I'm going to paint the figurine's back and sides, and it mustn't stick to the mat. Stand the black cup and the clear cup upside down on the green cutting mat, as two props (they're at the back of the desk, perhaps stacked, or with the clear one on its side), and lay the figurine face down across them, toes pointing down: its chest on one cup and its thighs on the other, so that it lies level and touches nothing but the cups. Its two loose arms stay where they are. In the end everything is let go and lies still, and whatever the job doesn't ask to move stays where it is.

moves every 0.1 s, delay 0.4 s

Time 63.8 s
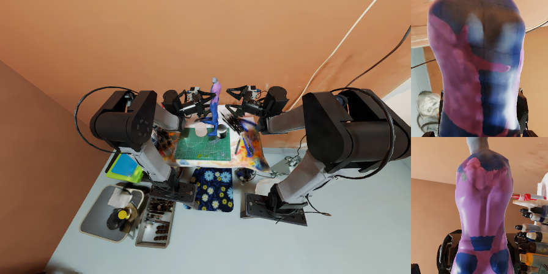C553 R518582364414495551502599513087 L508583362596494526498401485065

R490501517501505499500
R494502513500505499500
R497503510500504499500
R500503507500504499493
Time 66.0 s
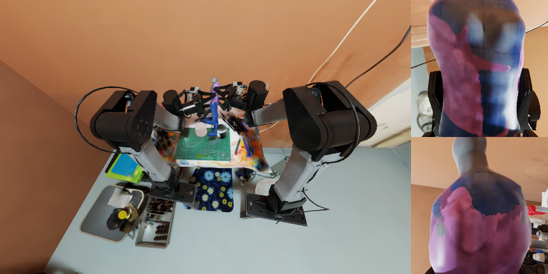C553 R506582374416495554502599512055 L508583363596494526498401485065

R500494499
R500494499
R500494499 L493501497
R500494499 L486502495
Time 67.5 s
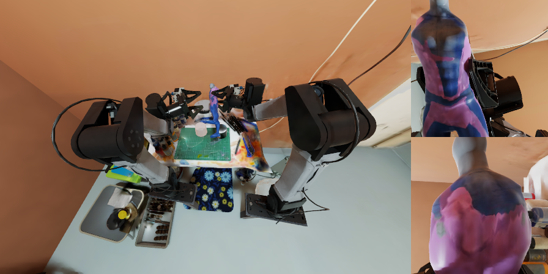C553 R504588374412510545512599501055 L492579361592493539500401483084

R495505491519478485490 L468494507500478500500
R494512493519477485490 L472497507500479500500
R494518494518477486490 L479502506499483500500
R493519495518477486490 L484505504498487499500
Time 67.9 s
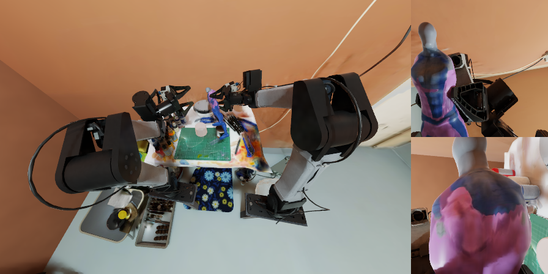C553 R503589371408527529529596503055 L481573362582493557503401484084

R492519495519478486490 L488508503498491499500
R491520495519478486490 L491510502497494499500
R492521495518479487490 L493512501497495499500
R492523495516479487490 L494511500497496499500
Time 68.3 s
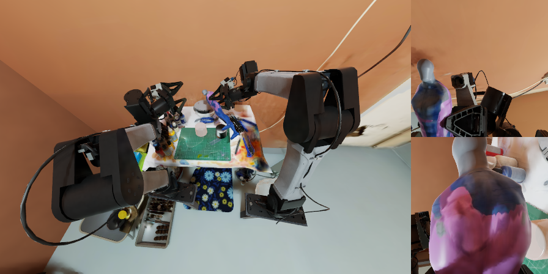C553 R503591368410542513543588518055 L474569364571493570506402483084

R493525494515480487490 L495511500497496499500
R493525494514480487490 L495510500497497500500
R494525493514481487490 L496508500498497500500
R494525493514481487490 L497504500
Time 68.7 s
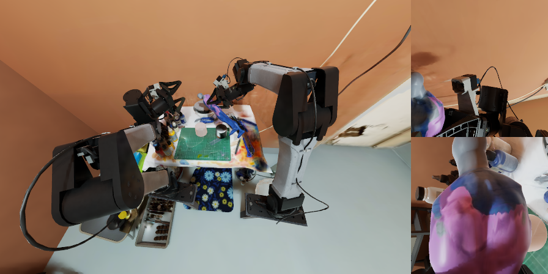C553 R501594366416554503551576540055 L473568364568492572507402483084

R494526492513481487490 L499502499
R494526492513481488490
R495527492513482488490
R496527491512483489490
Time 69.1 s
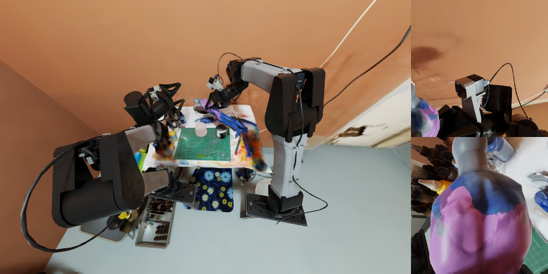C553 R499598365425566498552560561055 L472571364567494574507401486084

R498524492508487492490
R499523490506488493490
R500522489506489494490
R498520488507488494490
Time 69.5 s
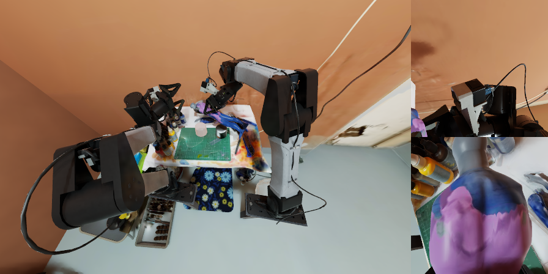C553 R497602363435576499546541578055 L472571364566494575507401486084

R498517486510486493490
R498512487513484493490
R499506488515484494490
R501503489516484494490
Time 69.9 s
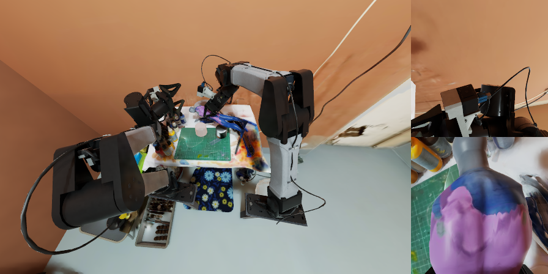C553 R496607363441580501540529587055 L472571364566494575507401486084

R502502490513487496490
R503502489509489496490
R503503490504493498490
R502503490501495499490
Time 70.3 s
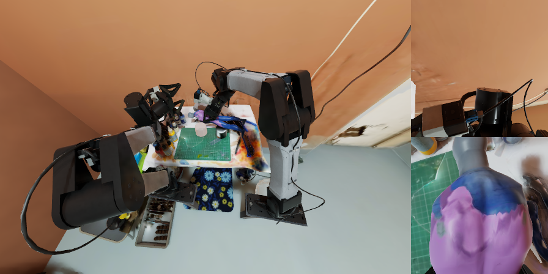C553 R495611362446584505529513595055 L472571364566494575507401486084

R501503490500496499490
R500502490499497500490
R500502490499497500490
R500501492
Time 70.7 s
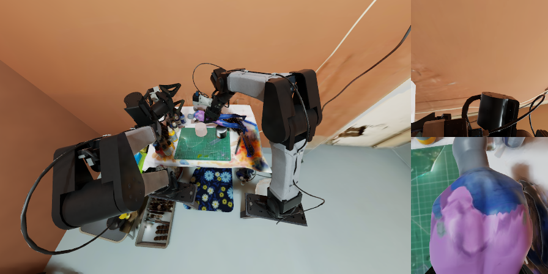C553 R495610362448585510521502598055 L472571364566494575507401486084

R499500494
R499500496
R499500497
R499500498
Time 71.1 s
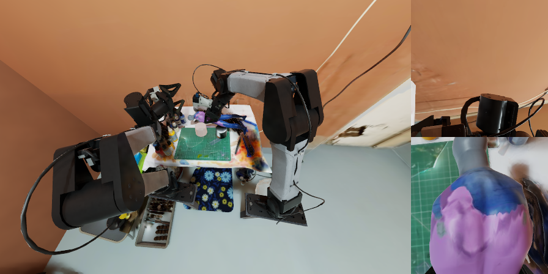C553 R495611361448585509519501598055 L472571364566494575507401486084

hold
hold
hold
hold
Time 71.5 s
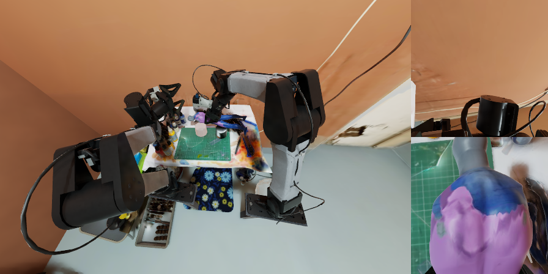C553 R495611360448585509518501598055 L472571364566494575507401486084

hold
R500504500499501499490
R499508499
R499513499499502498490
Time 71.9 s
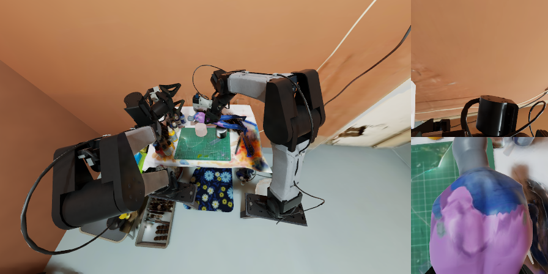C553 R495611360448585508518502598055 L472571364566494575507401486084

R498515499499503497490
R499514500499504496490
R501512502499504496490
R502513503499504496490
R502514504499504497490
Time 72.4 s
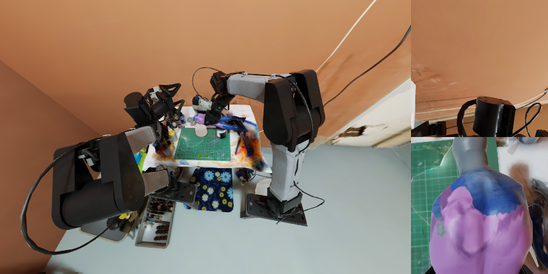C553 R494613359448585507517502598055 L472571364566494575507401486084

R502515503499504497490
R502515503499504497490
R503514503499504497490
R503512503499503497490
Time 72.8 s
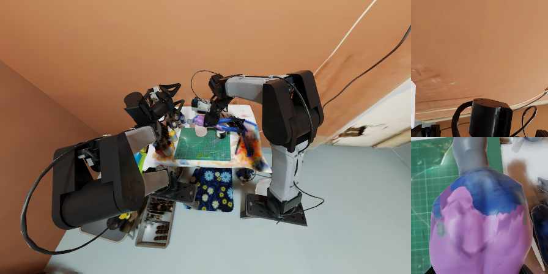C553 R494615358449586507518502598055 L472571364566494575507401486084

R503510503499503497490
R503508504499503497490
R503508504499503497490
R502508504499503497490
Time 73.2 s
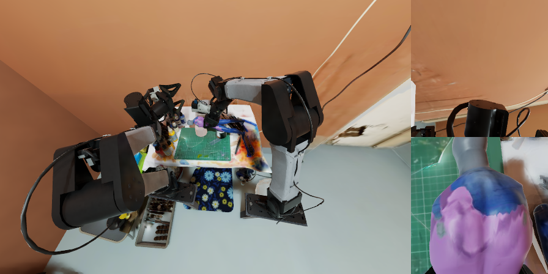C553 R494617358449586508519502598055 L472571364566494575507401486084

R502508503499502498490
R501507503
R501507502
R500506502
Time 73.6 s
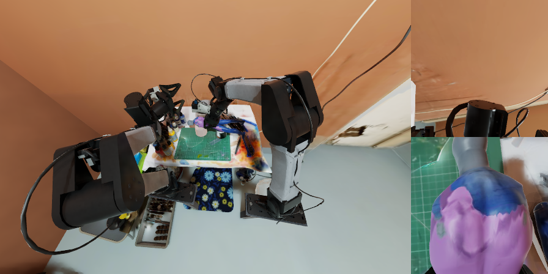C553 R494617358450586508520502598055 L472571364566494575507401486084

R500505501
R500503501
R500503501
R500503501
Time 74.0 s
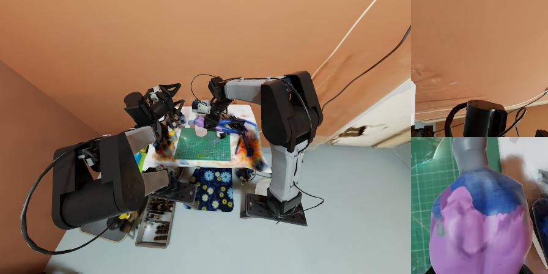C553 R494618358451587509521502598055 L472571364566494575507401486084

R500503501
R500503501
R500503501
R500503501
R500503500
R501502500
R501503500
R501502500500500499526
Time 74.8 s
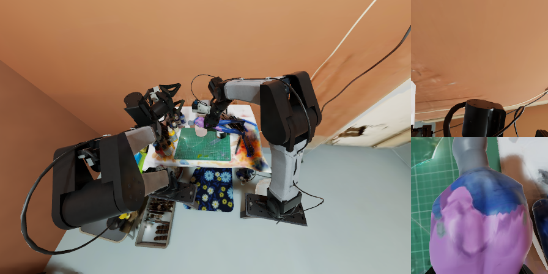C553 R494618359451587509521502598055 L472571364566494575507401486084

R501502499500500499526
R501501499500500499515
R501494499
R500494499
R500494499
